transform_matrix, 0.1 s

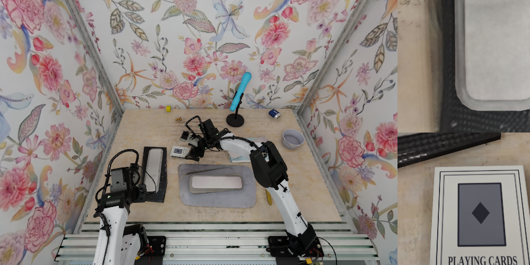R 423 127 50, 11 72 -68, 98 -18 -2, 84. L 191 328 93, 49 2 -87, 2 -100 -1, 39. Camera -124 67 863, 64 1 -77, 0 -100 -1
right matrix: 0.140 0.984 0.114 0.423 0.669 -0.179 0.721 0.127 0.730 -0.025 -0.683 0.050; gripper: 0.084
left matrix: 0.869 0.024 0.494 0.191 0.018 -1.000 0.016 0.328 0.495 -0.005 -0.869 0.093; gripper: 0.039

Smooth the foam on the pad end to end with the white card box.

right matrix: 0.121 0.984 0.132 0.435 0.607 -0.179 0.774 0.140 0.786 -0.014 -0.619 0.067; gripper: 0.085
left matrix: 0.870 0.025 0.493 0.191 0.020 -1.000 0.017 0.327 0.493 -0.005 -0.870 0.093; gripper: 0.038
